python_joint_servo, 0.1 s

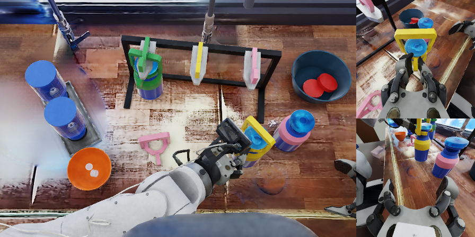R joints -76 -2 44 -84 -66 -47 -62, 330 -341 88, 35 92 -18, 93 -36 -1, 113. L joints 46 -70 -27 -114 55 20 -44, 400 -129 148, 57 -70 -42, -78 -63 0, 10. Camera 166 20 893, 38 0 -92, 0 -100 0
right.servo_j([-1.332, -0.035, 0.768, -1.459, -1.149, -0.821, -1.081])
right.gripper.move(0.113)
left.servo_j([0.810, -1.224, -0.472, -1.995, 0.966, 0.352, -0.766])
left.gripper.move(0.010)

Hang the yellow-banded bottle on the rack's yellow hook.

right.gripper.move(0.115)
left.servo_j([0.824, -1.170, -0.518, -2.025, 0.953, 0.364, -0.746])
left.gripper.move(0.000)
